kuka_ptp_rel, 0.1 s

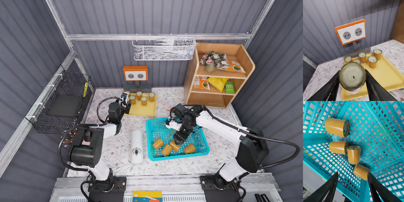R joints 38 92 73 -69 -11 -12, 206 -100 119, -10 17 -98, 77 -61 -18, 66. L joints -8 95 40 43 3 13, 464 230 176, 96 -19 -19, -23 -95 -22, 51. Camera -123 60 873, 63 0 -77, -2 -100 -1

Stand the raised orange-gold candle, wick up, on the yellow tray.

R: PTP_REL {A1 -0.02, A2 0.00, A3 -0.03, A4 0.03, A5 0.06, A6 -0.08}
R: GRIP(64.9)
L: PTP_REL {A1 0.35, A2 2.34, A3 0.95, A4 0.39, A5 -1.04, A6 -2.44}
L: GRIP(10.5)
